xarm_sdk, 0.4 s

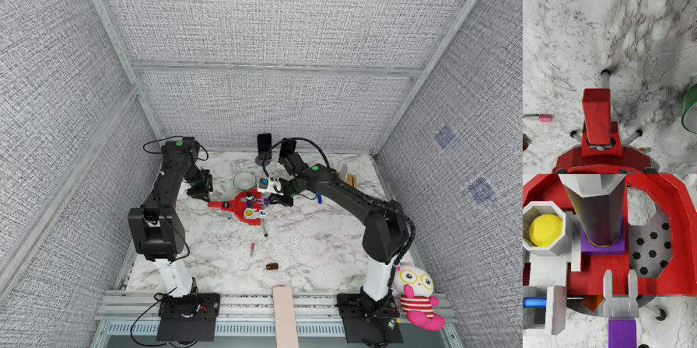R 337 26 155, 4 60 -80, 100 -3 3, 14. L 339 262 189, 0 -27 -96, 100 -5 2, 42. Camera -100 82 882, 62 -2 -79, 0 -100 2
right.set_servo_cartesian([336.7, 25.8, 155.2, 178.0, -36.6, 89.3])
right.set_gripper_position(118)
left.set_servo_cartesian([339.3, 262.3, 188.7, 179.0, 15.4, 86.9])
left.set_gripper_position(363)

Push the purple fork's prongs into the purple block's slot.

right.set_servo_cartesian([328.5, 27.3, 143.3, 179.8, -35.5, 87.3])
right.set_gripper_position(0)
left.set_servo_cartesian([338.4, 263.2, 186.7, 180.1, 14.8, 87.5])
left.set_gripper_position(366)
